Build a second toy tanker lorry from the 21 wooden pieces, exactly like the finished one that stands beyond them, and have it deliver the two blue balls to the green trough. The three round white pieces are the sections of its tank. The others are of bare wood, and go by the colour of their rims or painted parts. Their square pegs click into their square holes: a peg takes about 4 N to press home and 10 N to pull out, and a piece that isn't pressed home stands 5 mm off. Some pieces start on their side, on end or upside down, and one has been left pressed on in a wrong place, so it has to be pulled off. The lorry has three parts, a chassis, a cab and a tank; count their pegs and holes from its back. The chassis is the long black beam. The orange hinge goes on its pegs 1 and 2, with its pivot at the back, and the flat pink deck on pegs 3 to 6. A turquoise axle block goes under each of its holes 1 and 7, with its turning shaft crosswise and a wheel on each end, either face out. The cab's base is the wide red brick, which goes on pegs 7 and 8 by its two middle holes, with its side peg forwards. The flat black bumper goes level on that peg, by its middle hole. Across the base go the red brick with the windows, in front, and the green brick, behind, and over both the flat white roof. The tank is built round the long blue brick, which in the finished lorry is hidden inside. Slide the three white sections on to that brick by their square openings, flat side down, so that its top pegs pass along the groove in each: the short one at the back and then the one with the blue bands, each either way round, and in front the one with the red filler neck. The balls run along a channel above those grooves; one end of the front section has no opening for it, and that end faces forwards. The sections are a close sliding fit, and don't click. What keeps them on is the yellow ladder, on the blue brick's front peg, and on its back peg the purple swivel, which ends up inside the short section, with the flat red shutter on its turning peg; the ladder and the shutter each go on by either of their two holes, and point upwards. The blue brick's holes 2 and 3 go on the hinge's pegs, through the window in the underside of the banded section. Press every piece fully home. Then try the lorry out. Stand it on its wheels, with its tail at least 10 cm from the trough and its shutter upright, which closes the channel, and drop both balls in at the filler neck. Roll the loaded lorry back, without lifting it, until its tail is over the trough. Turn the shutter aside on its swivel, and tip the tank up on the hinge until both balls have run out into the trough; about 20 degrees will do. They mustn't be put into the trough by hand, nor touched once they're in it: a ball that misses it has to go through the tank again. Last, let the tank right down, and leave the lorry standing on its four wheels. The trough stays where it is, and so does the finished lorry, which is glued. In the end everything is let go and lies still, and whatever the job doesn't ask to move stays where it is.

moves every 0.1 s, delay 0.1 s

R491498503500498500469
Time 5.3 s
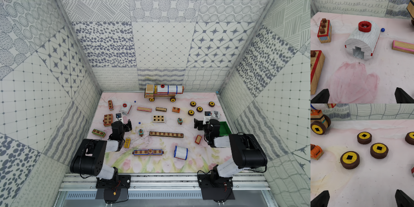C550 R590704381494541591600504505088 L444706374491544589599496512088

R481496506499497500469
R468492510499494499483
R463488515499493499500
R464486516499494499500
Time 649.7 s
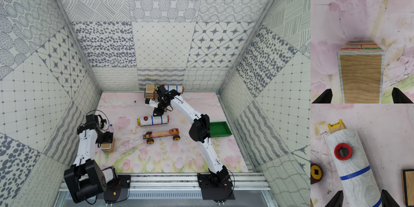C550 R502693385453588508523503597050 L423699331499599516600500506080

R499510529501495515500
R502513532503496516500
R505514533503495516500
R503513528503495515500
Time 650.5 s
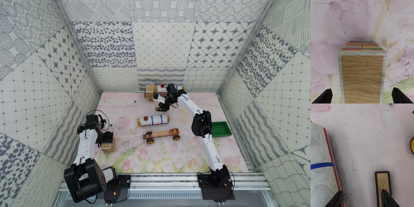C550 R511702404436576511521503598050 L423699331498599516600500508080

R507519516504496512500
R505518513504495511500
R503513511504495511500
R502512510504496510500
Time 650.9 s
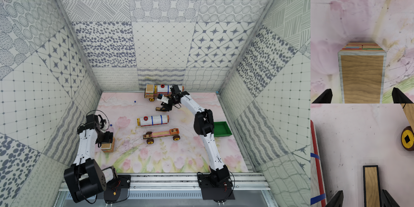C550 R515706408431571513520502598050 L423699331498599516600500508080

R500512506502496508500
R500512504501497507500
R499511503501497507500
R500514502501497506500
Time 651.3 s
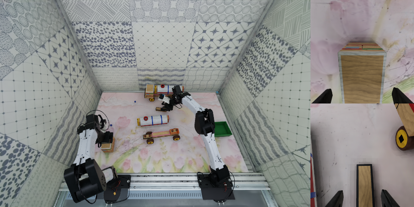C550 R516708410428568515519499598050 L423699331498599516600500508080

R501514502501497506500
R501512503501497506500
R500510503500497506500
R499508501500497505500
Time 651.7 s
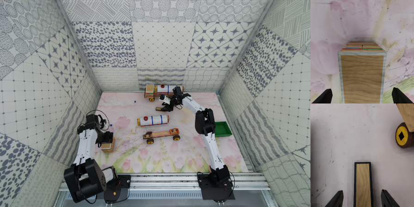C550 R517710411427567515519498598050 L423699331498599516600500508080

R498508500499497505500
R498507500499497505500
R498506500499498504500
R498506500500498504500
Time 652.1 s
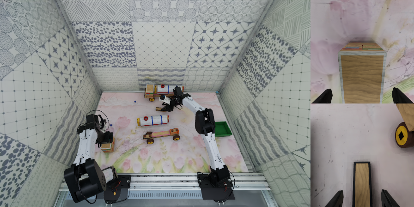C550 R517711411426566514518499598050 L423699331498599516600500508080

R499504500500498503500
R499502500500499503500
R500503499
R500503499
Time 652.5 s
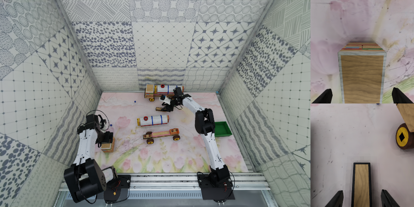C550 R517712412424563514517499599050 L423699331498599516600500508080

R500503498
R500502499
hold
hold
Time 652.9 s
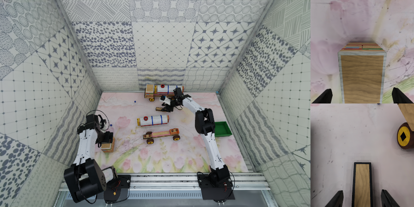C550 R517712411423563513517499599050 L423699331498599516600500508080

hold
R497508500 L500506501500501499500
R494514501 L500510502
R493515501 L500510503
R493516500 L499511504
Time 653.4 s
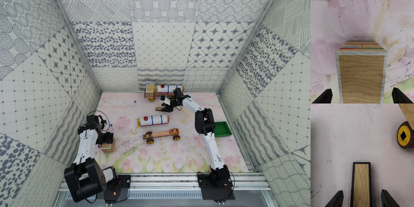C550 R517715412423563514517499599050 L423702330499599514600500508080

R494511501 L499511506
R493508501 L499512505
R492507501 L499511506
R492506500 L499507506
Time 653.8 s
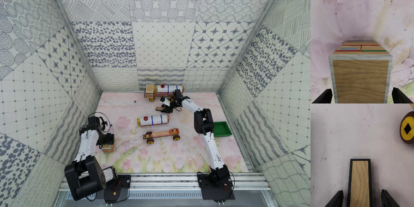C550 R516718412423563514517500598050 L423705330499599513600500508080

R493504499 L499507507
R494501500 L499507506
R495500500 L499509505
R495500500 L499506505
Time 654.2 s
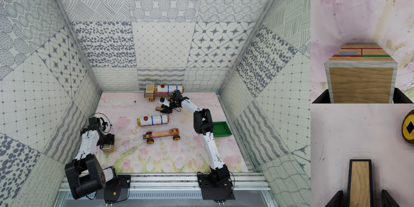C550 R516719412423563513517500599050 L423708331499599514600500508080

R495500500 L499503505
R496501500 L499500505
R497500501 L500500504
R500499502 L500500503
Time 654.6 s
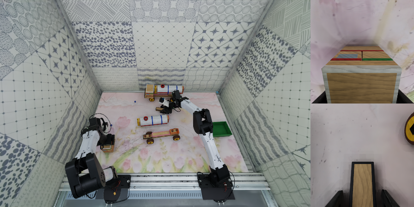C550 R514720411423563513517501599050 L423709331499599514600500508080

R501498503 L500500503
R501498503
R501498502
R501498502
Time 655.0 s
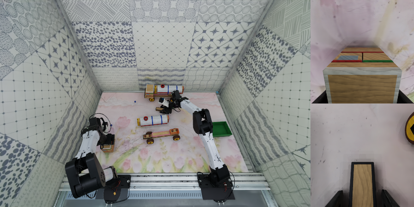C550 R514720412424563513517500598050 L423709332499599515600500508080

R501498501
R501498501
R501498501
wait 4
R500499500500500500460 L500500500500500500460
R500499500500500500460 L500500500500500500460
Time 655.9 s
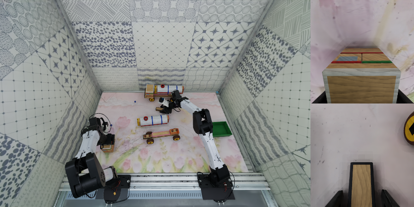C550 R514720412424563514518500598040 L423709332499599515600500507071

R499499500500500500470 L500500500500500500460
R500499500500500500470 L500500500500500500460
R500499500500500500470 L500500500500500500460
hold
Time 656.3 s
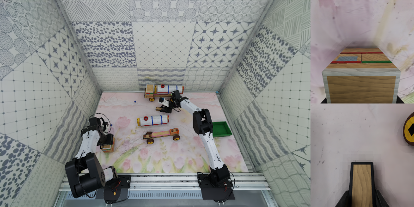C550 R514720412424563514518499598031 L423709332499599515600500507063

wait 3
L500490500505500502490
L500481500509500503490
L504472498509507506490
L507465498507514508490
R500491499501500500490 L515469495504520510490
R500481499502500501490 L519471494502523511490
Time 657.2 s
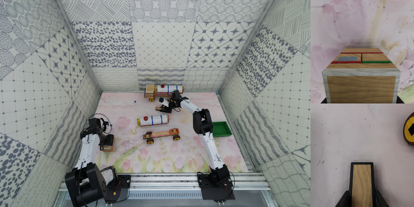C550 R514720412424563514518500598031 L426703330497598521600504497063

R495468496499499501490 L522475492504523512490
R490455492495499501490 L522477491505521512490
R489453493496499502490 L514481494505515510490
R486458482492498502490 L511486494504512509490
